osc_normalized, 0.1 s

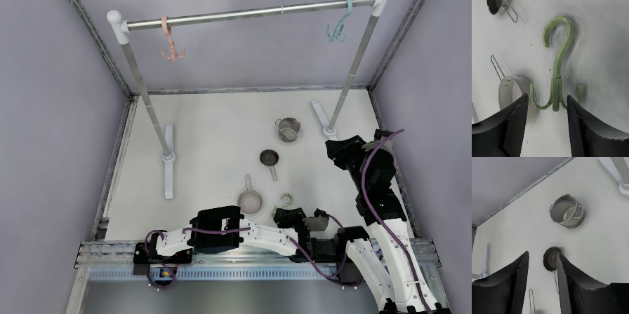R 271 -256 267, 97 9 -22, -8 -75 -65, 29. L 119 -111 53, 86 -7 -51, -47 -50 -72, 41. Camera -164 15 973, 49 4 -87, 0 -100 -4

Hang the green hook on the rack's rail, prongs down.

[0.000, 0.000, 0.000, 0.000, 0.000, 0.000, 0.34, 0.000, 0.000, 0.000, 0.002, -0.002, 0.006, 0.14]
